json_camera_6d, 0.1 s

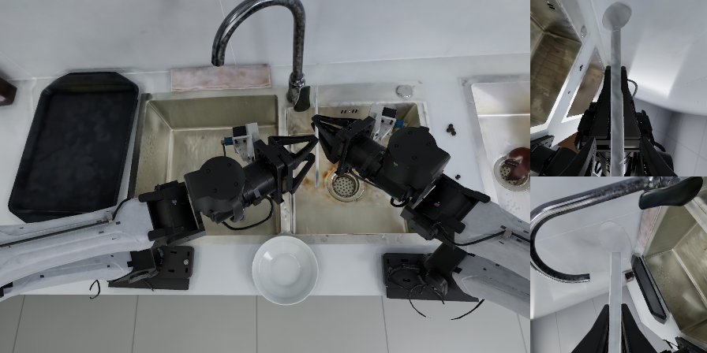R 97 -97 542, -65 -60 46, 3 60 80, 13. L 75 -44 500, 83 -47 30, -5 -60 -80, 42. Camera 710, -6 -29 -96
{"right": {"position": [0.097, -0.097, 0.542], "rotation": [0.757, -0.536, 0.374, 0.025, 0.596, 0.802], "gripper": 0.013}, "left": {"position": [0.075, -0.044, 0.500], "rotation": [-0.558, -0.644, 0.523, -0.052, -0.603, -0.796], "gripper": 0.042}}

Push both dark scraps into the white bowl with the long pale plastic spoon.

{"right": {"position": [0.124, -0.097, 0.548], "rotation": [0.779, -0.501, 0.377, 0.021, 0.622, 0.782], "gripper": 0.000}, "left": {"position": [0.057, -0.031, 0.496], "rotation": [-0.559, -0.652, 0.513, -0.028, -0.603, -0.797], "gripper": 0.042}}
